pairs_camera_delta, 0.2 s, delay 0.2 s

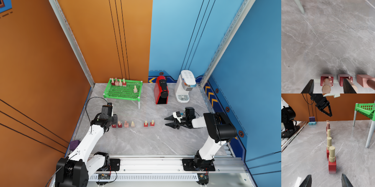R 191 210 859, -100 5 7, 1 -75 66, 42. L -210 184 858, -1 7 100, 100 -2 1, 41. Camera 892, -1 -64 -77

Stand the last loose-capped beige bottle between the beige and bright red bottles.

R: position x=+0 y=+0 z=+0 rotation rx=+0.1 ry=+0.0 rz=+0.0 grip=-1 | L: position x=+47 y=-77 z=-37 rotation rx=-0.7 ry=-5.7 rz=-5.7 grip=-1
